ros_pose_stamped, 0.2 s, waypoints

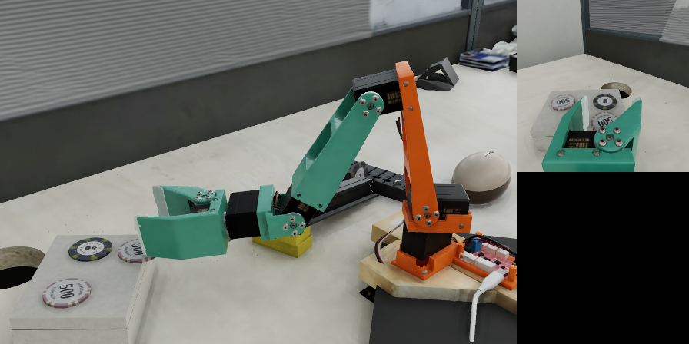R 236 43 74, 97 17 -15, 17 -98 0, 45. Camera 20 499 352, 22 -88 -42, -97 -24 -1
pose: {position: {x: 0.2363, y: 0.0434, z: 0.0741}, orientation: {x: -0.756, y: -0.067, z: -0.649, w: 0.056}}
gripper: {position: 0.0452}

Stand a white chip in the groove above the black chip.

pose: {position: {x: 0.2371, y: 0.0434, z: 0.0763}, orientation: {x: -0.755, y: -0.067, z: -0.650, w: 0.056}}
gripper: {position: 0.0439}
